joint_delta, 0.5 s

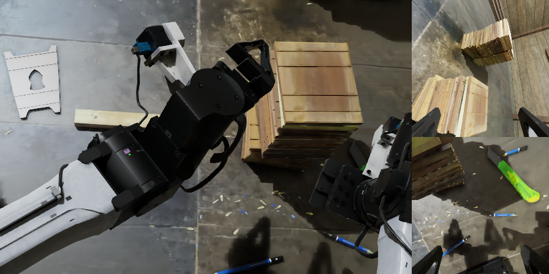R joints -27 61 58 -70 0 -2, 189 -324 179, 27 -13 -95, -42 -91 0, 94. L joints -54 93 75 -3 -21 -77, 341 -142 295, 79 -50 -34, 7 -47 88, 94. Camera 0 -3 871, 38 -15 -91, -6 -99 14

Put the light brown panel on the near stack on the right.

R486487504479493486501 L503481489493506507501
